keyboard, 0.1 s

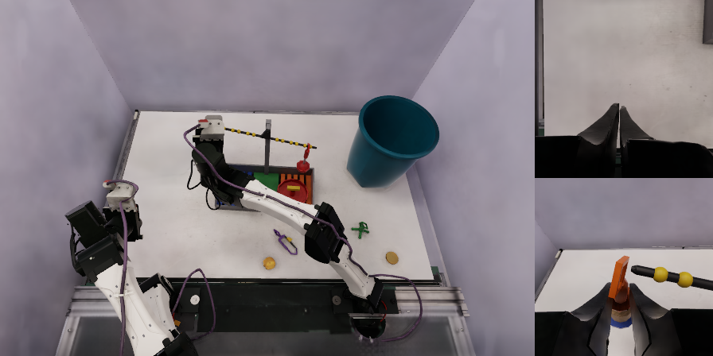R -164 695 545, -17 3 99, 97 17 16, 15. L -346 785 301, 0 65 76, 100 0 0, 0. Camera 987, 2 87 49, 100 -2 0

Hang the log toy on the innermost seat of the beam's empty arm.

R> d2 x15
